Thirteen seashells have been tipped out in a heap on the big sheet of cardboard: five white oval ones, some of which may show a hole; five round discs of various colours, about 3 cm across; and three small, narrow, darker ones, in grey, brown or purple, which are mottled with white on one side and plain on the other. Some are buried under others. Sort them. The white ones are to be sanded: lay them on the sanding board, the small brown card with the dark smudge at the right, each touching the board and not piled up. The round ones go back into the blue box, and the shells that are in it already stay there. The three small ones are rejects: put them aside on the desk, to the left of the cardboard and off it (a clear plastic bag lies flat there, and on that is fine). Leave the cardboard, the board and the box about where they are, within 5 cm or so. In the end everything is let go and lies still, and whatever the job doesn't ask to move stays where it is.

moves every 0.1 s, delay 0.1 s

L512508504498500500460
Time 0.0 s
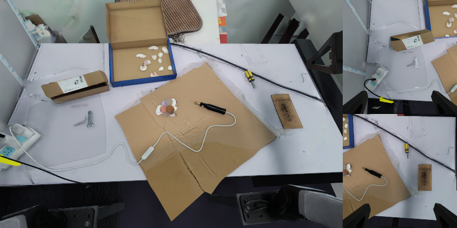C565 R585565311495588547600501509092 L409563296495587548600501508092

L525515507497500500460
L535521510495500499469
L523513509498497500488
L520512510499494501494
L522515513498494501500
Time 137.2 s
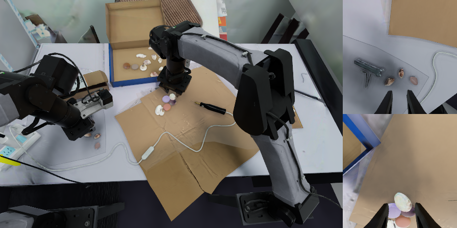C565 R506636334499600501591501458039 L442623293509599511566502425022

R501508500 L499494494497500501500
R501509500 L499494497
R500507501 L500494498
R499505500 L500495500
R498502498 L500496501
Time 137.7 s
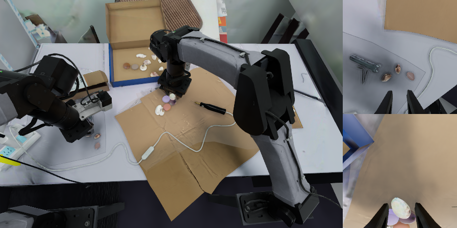C565 R506639334499600500591501458039 L441622291508599507566500425022

R498501497 L500498501
R499500498
R499501499
R498504499
R498504499500500500495
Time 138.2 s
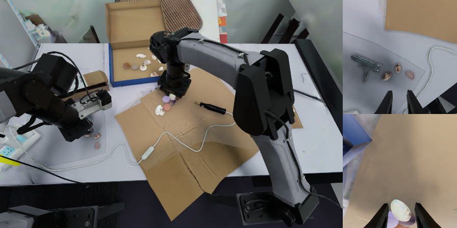C565 R506640333500600500591500458039 L441621291508599507566500425022

R499504499500500500495
R499504499500500500495
R498504499500500500495
R498504499500500500495
R498504500501500500495
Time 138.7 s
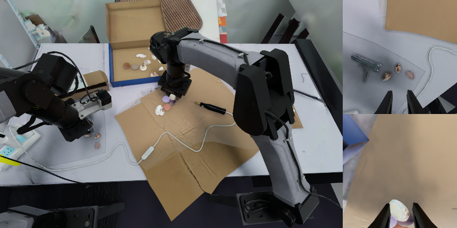C565 R507640333501600500591499458032 L441621291508599507566500425022

R498504500501500501495
R498504500501500501495
R497504500501500501495
R497504501501500501495
R497504501501500501495
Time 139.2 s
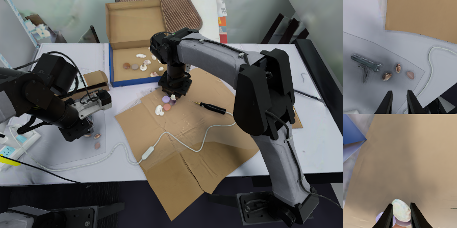C565 R507640333501600500591499458024 L441621291508599507566500425022

R496503501501500501495
R496504501501500501495
R496504501501500501508
R496497501
R496492501
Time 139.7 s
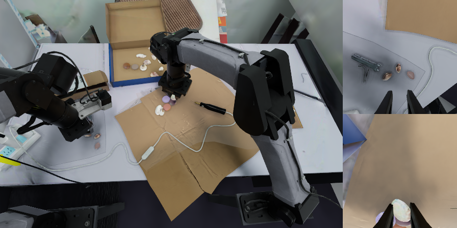C565 R507640333501600500591499458024 L441621291508599507566500425022

R499477501
R502463501
R504453500
R520454493
R533458489
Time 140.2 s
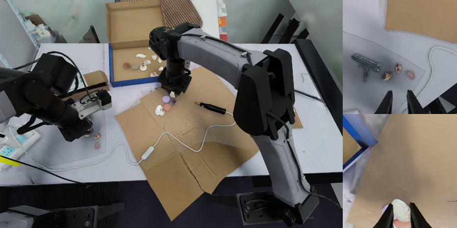C565 R506636334500600501591500458024 L441621291508599507566500425022

R540461486
R533463494
R527468499503500503500
R523474499503499503500
R521477497503498502500
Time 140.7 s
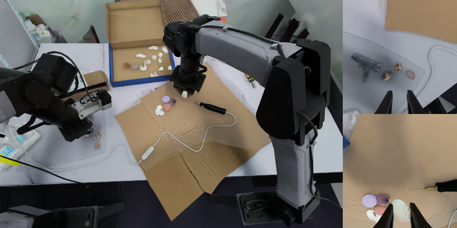C565 R518630329502600497591497458024 L441621291508599507566500425022

R518475501504499503500
R514474504506499504500
R512475504506499504500
R511476504506500504500
R511476504505500504500
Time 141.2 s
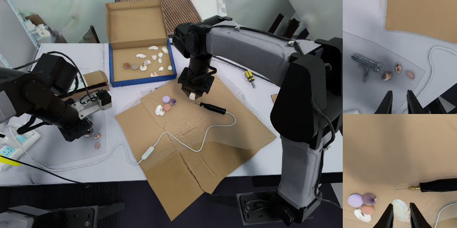C565 R524629327503600496591496459024 L441621291508599507566500425022

R511477504505500503500
R510477504505500503500
R508477503505500503500
R505478504505500503500
R504478505505500503500
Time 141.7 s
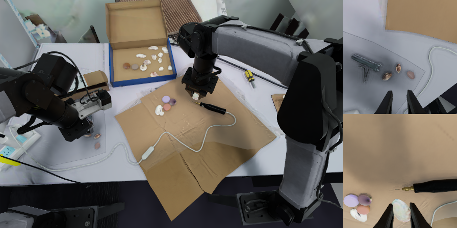C565 R526628327503600496591496459024 L441621291508599507566500425022

R504478505505500503500
R504478505505500503500
R504478505505500503500
R503481504505500503500
R502488502503500502500
R500497500
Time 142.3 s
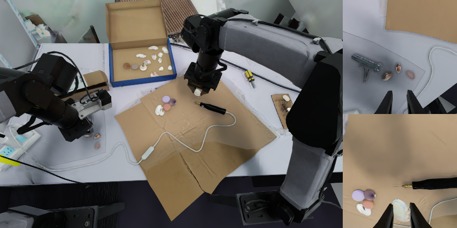C565 R527623328500600500591500459024 L441621291508599507566500425022

R500503499
R500504499
R500503499
R499502500
R499502500
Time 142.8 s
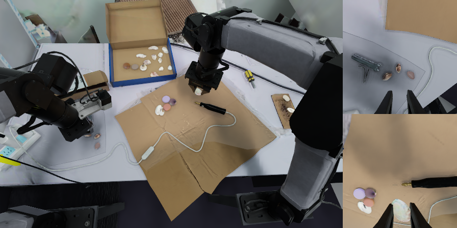C565 R527622328499600501591501459024 L441621291508599507566500425022

R499502500
R499502500
R500502500
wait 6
R515502497500498500500 L509500504499500501519
R529502493500496499500 L519500508499499501519
R541499491500494500500 L526501512499498501510
R530488498504495502500 L520502508
R528483500506493503500 L519501509499496501500
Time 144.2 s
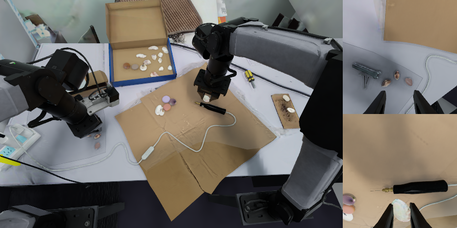C565 R537627324502600495592496461024 L447621294508599507565500424041

R529486498506491502500 L521501510499496501500
R537490494504490501500 L527501512498496501500
R528491498504493501500 L520502506498497501500
R528490499504492501500 L519502506497496501500
R530491497505491501500 L520502506497496502500
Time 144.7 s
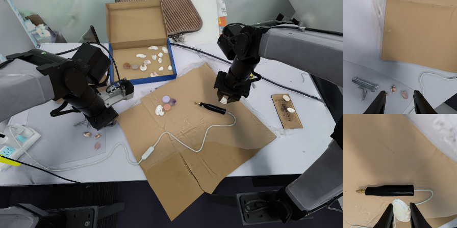C565 R551626322501600497594498466024 L456621300508599507566500425041

R539492493504490501500 L525502509497496502500
R530490497504492501500 L517503502496497502500
R528490499505491501500 L515503500495496503500
R530492497504490500500 L517503501495496503500
R537493493504490500500 L523503503495496504500
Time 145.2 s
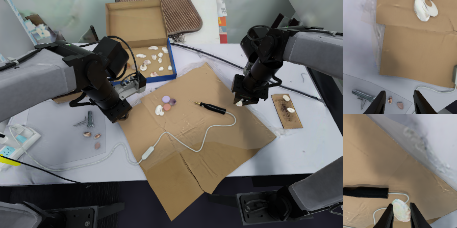C565 R564626319500600497596499473024 L465621305508599508568500427041

R530492497504492500500 L516504499495497503500
R529492497504491500500 L514504498495497504500
R531492497504490500500 L514504500494496504500
R539493493504489499500 L521504503494497504500
R530492496504492499500 L515505499495497504500
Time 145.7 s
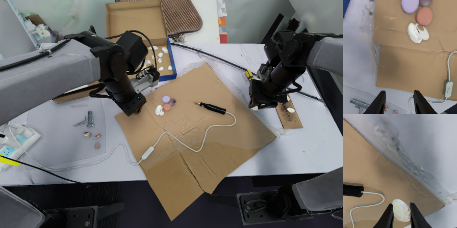C565 R578626316500600497598500480024 L475621310507599508570500428041

R529492496504491499500 L514505497494497505500
R532493496504490499500 L514505498494497505500
R540494493503489499500 L521505503495497505500
R531493496503491499500 L513506498495497505500
R530493496503490499500 L512507497494497505500
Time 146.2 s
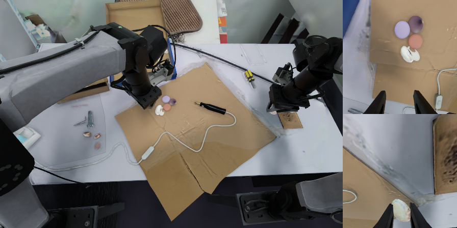C565 R593626313499600497599500486024 L485621316507599507571500430041

R532493495503489498500 L512506498493497505500
R540494493503489498500 L518506502494497505500
R532494495503491498500 L513507497494498505500
R532496495503490498500 L511512493493498506500
R534497495503489498500 L509516494493497506500
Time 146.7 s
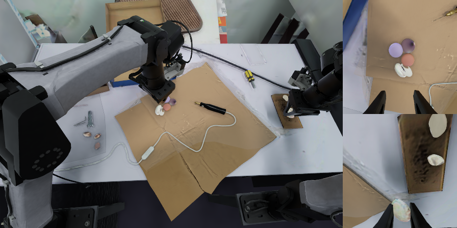C565 R606626310499600498600501494024 L494621320507600506572499431041

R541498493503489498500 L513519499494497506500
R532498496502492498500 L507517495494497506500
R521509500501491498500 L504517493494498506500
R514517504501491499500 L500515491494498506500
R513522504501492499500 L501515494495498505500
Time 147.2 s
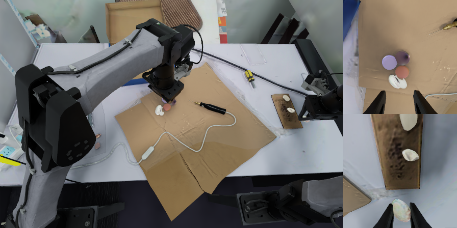C565 R617627307500600500600500501024 L500625322505600504574499433041

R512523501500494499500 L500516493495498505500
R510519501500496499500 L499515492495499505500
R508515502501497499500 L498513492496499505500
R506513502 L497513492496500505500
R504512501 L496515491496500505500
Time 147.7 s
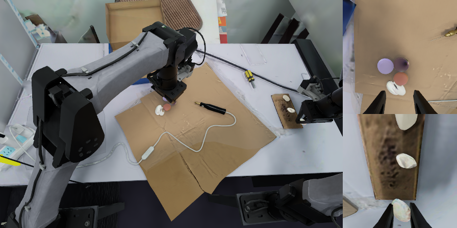C565 R620634307500600501600500507024 L502628323505600503575499434041

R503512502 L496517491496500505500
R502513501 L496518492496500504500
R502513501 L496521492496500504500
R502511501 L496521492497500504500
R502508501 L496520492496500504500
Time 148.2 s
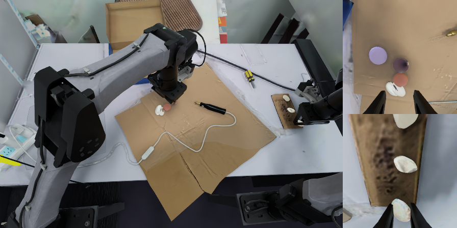C565 R621637307500600501600500508024 L502629323504600503575499434041

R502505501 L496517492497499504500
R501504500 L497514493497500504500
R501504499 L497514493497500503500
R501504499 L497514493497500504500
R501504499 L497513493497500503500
